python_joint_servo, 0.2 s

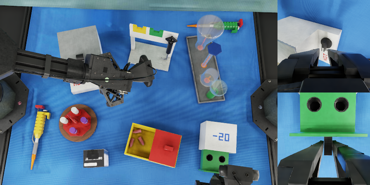R joints 53 21 16 -15 80 154, -214 -232 56, 51 -6 -86, -10 -99 0, 10. L joints 1 22 10 19 83 -27, 77 124 78, 33 40 -86, -85 -27 -45, 16. Camera -180 4 819, 27 0 -96, 3 -100 1
right.servo_j([0.918, 0.372, 0.286, -0.269, 1.393, 2.692])
right.gripper.move(0.010)
left.servo_j([0.025, 0.388, 0.169, 0.339, 1.445, -0.464])
left.gripper.move(0.016)

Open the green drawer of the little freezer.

right.servo_j([0.923, 0.366, 0.284, -0.266, 1.386, 2.697])
right.gripper.move(0.000)
